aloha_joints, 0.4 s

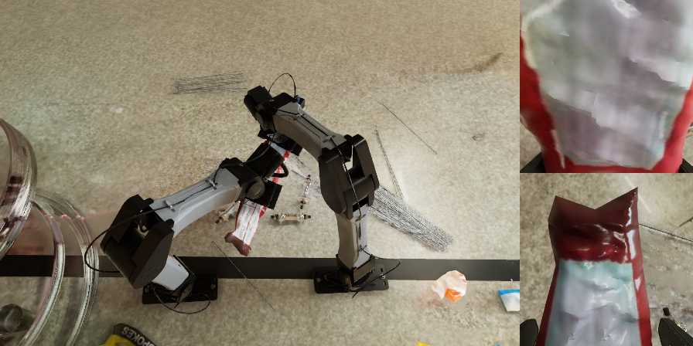R joints 29 116 96 -62 25 63, 398 -90 119, 32 -31 -90, -59 -80 7, 92. L joints -46 87 58 -43 -6 -20, 239 6 101, 30 -15 -94, -43 -90 1, 82. Camera -128 19 922, 46 -2 -89, -6 -100 -1
[-0.807, 1.521, 1.018, -0.743, -0.110, -0.346, 0.89, 0.511, 2.022, 1.673, -1.087, 0.440, 1.095, 1.00]

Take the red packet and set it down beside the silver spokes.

[-0.807, 1.521, 1.018, -0.743, -0.110, -0.346, 0.45, 0.513, 2.013, 1.665, -1.081, 0.442, 1.096, 1.00]
